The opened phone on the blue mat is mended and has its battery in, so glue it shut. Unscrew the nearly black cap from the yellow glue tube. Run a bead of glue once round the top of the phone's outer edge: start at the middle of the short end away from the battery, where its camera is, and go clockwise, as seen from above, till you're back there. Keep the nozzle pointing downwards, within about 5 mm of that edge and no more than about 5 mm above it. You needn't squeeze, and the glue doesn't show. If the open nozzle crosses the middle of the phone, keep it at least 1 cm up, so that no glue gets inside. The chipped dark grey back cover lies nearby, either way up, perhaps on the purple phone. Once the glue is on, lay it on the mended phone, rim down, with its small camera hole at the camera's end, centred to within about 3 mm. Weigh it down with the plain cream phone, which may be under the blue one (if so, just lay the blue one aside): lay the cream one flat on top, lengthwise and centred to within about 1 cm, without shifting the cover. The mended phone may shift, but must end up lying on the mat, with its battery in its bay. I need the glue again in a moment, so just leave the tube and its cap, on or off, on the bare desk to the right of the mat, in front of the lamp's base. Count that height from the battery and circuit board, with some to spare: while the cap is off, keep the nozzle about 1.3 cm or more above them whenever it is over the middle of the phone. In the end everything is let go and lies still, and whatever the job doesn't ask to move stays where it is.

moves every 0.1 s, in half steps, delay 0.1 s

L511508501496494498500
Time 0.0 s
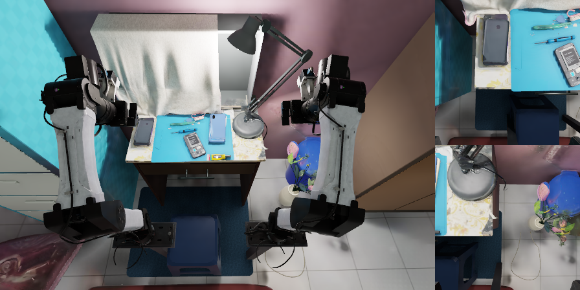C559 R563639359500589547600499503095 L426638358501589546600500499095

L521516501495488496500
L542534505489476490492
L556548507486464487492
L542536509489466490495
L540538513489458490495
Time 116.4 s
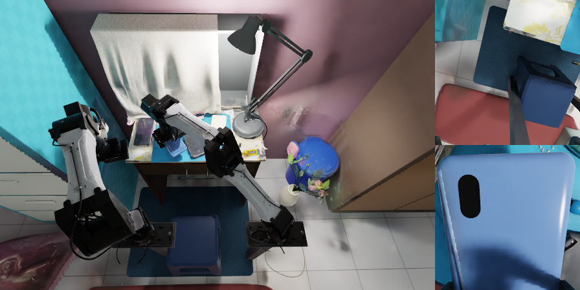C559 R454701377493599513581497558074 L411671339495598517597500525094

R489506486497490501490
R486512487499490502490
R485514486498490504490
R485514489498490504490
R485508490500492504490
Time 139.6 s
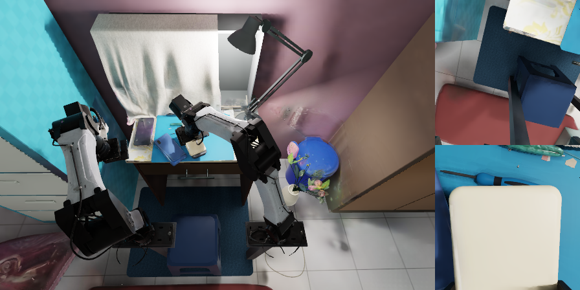C559 R475697378486595529591501542070 L411671339495598517597500525094

R512544503492500494490
R512546503494500495490
R510548503494500495490
R510546503494500495490
R513552502492500494490
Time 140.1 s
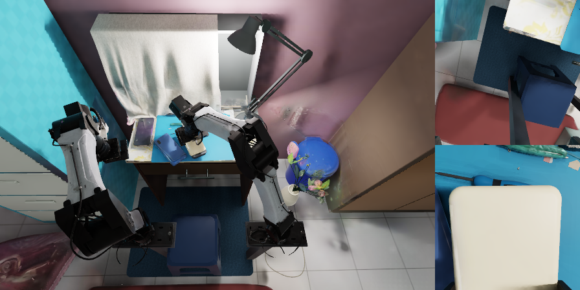C559 R474700380486595529591500542070 L411671339495598517597500525094

R513556500492500494490
R514552498492500494490
R515548496492500494490
R516546494492500494490
R516548494492500494490
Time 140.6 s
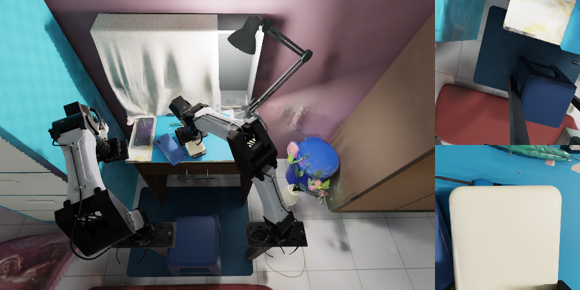C559 R474701380486595529591500542070 L411671339495598517597500525094

R517548493490500493490
R517546493490500493490
R517546493490500493490
R517546493490500493490
R519546493490500493490
R517546493490500493490
R517546493490500493490
R517546493490500493490
R517546493490500493490
R517546493490500493490
R517542493492500494490
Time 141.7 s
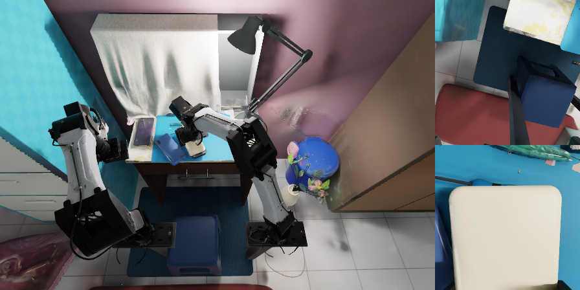C559 R474702381486595529591501542070 L411671339495598517597500525094

R512528493494500495490
R504508497
hold
R497496501
R497496501
R497496501
R497496501
R497496501
R497496501
R497496501
R497498501
R497500501
R497506501
R497510501
R497512501
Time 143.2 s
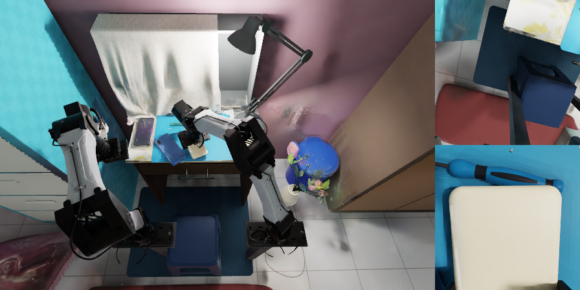C559 R476707380490596525591499542070 L411671339495598517597500525094

R497510501
R498508499
R498508499
R501508498
R501508498
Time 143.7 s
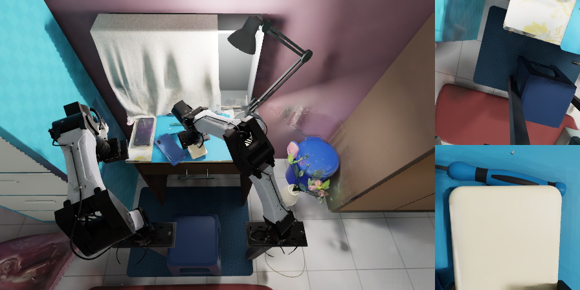C559 R476708380489596526591499542070 L411671339495598517597500525094

R502508496
R502508496
R502508496
R502508496
R502508496
R502508496
R502508496
R502508496
R502504496
hold
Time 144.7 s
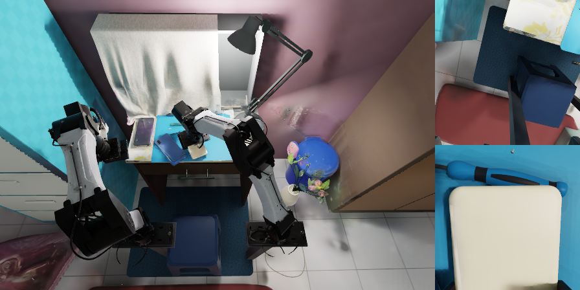C559 R476709380489596526591499542070 L411671339495598517597500525094

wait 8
R501502498500500500517
R501502498500500500517
R501502498500500500515
R499496502
R499494502
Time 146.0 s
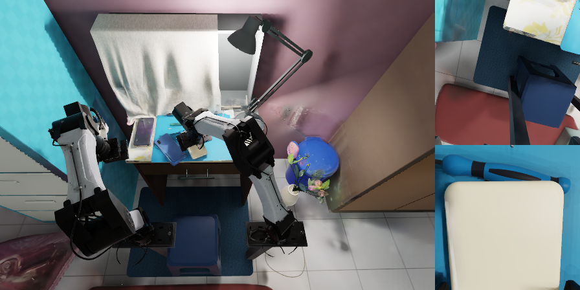C559 R476710380489596525591499542085 L411671339495598517597500525094

R499494502
R500484500
R500472500
R500446500
R500422500
R501396498
R506382492
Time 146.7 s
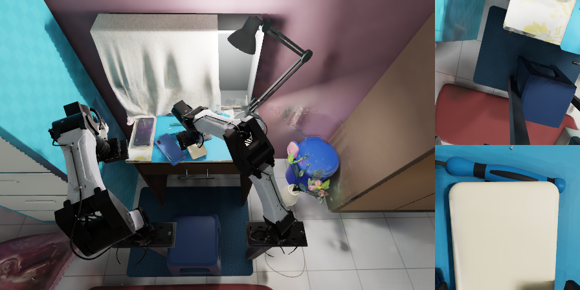C559 R477708379490596524591499542085 L411671339495598517597500525094

R526376468
R541374451
R546392446
R545420448
R531456464
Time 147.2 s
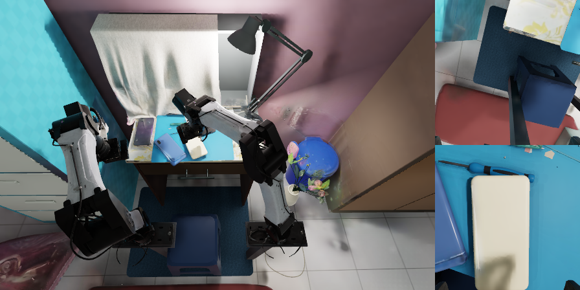C559 R480688375488595527591500542085 L411671339495598517597500525094

R521480475495500496500
R514486485
R510484487
R510484489
R509482491
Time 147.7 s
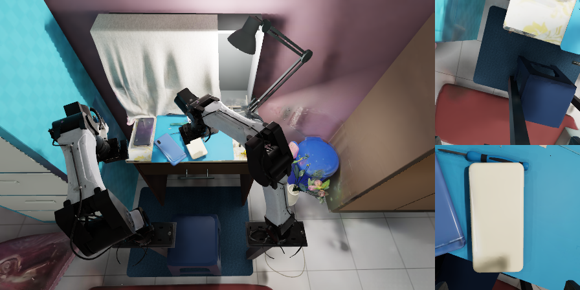C559 R483686373489596526591499542085 L411671339495598517597500525094

R509482491
R509482491
R507482490
R507482490
R506482492
R508482493
R506482492
R506482492
R506482492
R508482493
R506482492
R505482494
R505480494
R504480495
R504480495
R504480495
R504480495
R504480495
R504480495
R504480495
R504480495
R502482496
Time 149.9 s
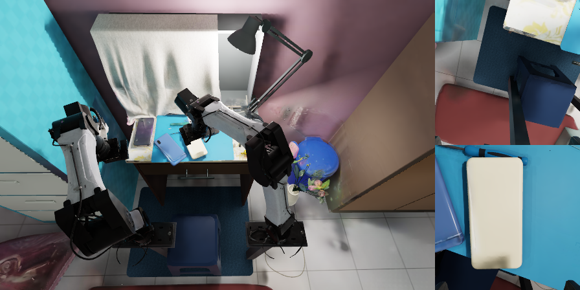C559 R483686372490596525591499542085 L411671339495598517597500525094

R501486498
R500492500
R499496502
R499496502
R499496502
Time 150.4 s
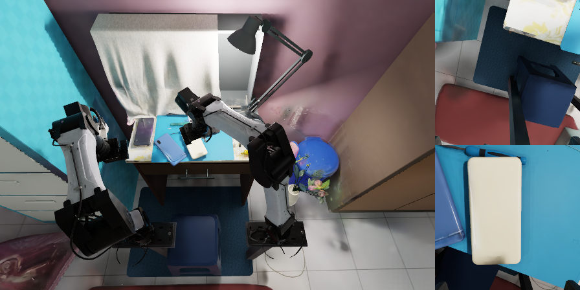C559 R484684371489596525591499542085 L411671339495598517597500525094

R497496501
R499496502
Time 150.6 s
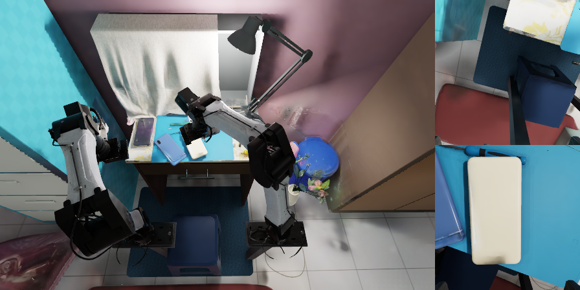C559 R484684371490596525591499542085 L411671339495598517597500525094

done
